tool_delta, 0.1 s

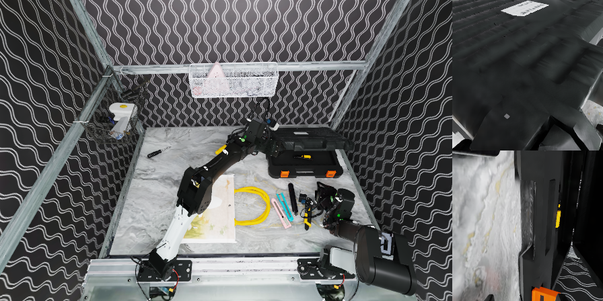R 399 842 435, -2 45 89, 1 -89 45, 43. L 210 721 580, 76 56 34, 61 -42 -68, 79. Camera 902, -2 79 61, 100 2 0

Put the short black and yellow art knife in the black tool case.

R496528481486498494501 L478486515504496500479
